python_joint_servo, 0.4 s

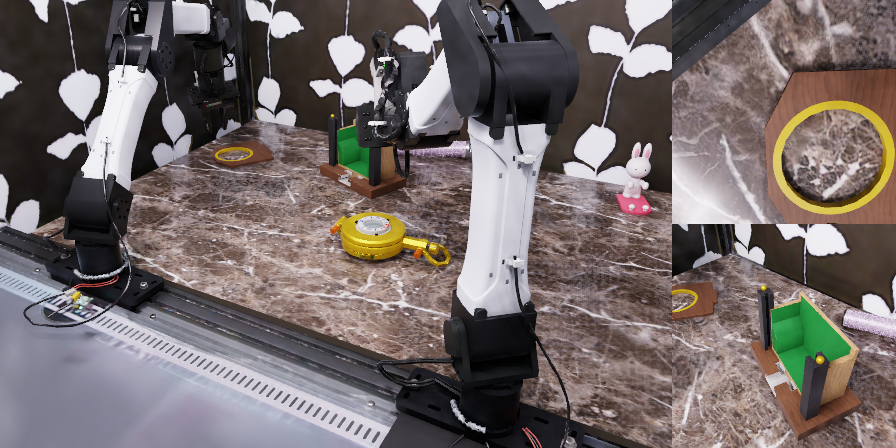R joints 41 95 52 25 0 -1, 374 17 191, 72 62 -31, 66 -76 1, 30. L joints 18 135 125 -68 -5 -37, 482 468 83, 15 14 -98, 81 -58 4, 28. Camera -500 -400 527, 76 44 -48, 49 -87 -1
right.servo_j([0.710, 1.650, 0.915, 0.429, -0.006, -0.015])
right.gripper.move(0.030)
left.servo_j([0.309, 2.352, 2.185, -1.195, -0.079, -0.643])
left.gripper.move(0.028)

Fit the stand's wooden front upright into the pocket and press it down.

left.servo_j([0.311, 2.384, 2.210, -1.241, -0.100, -0.653])
